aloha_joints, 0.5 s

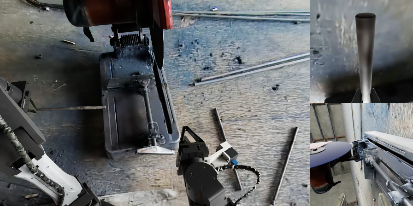R joints 55 56 22 18 27 101, 247 12 198, 86 44 -25, -25 -6 -97, 39. L joints 62 104 88 -73 12 -51, 190 492 135, 19 -9 -98, 90 40 14, 10. Camera -3 3 742, 49 19 -85, 36 -93 0
[1.081, 1.821, 1.532, -1.277, 0.212, -0.897, 0.11, 0.959, 0.975, 0.380, 0.310, 0.469, 1.759, 0.42]

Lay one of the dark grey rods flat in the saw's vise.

[0.902, 1.579, 1.329, -1.206, 0.273, -1.084, 0.00, 0.791, 1.162, 0.717, -0.170, 0.163, 1.817, 0.43]
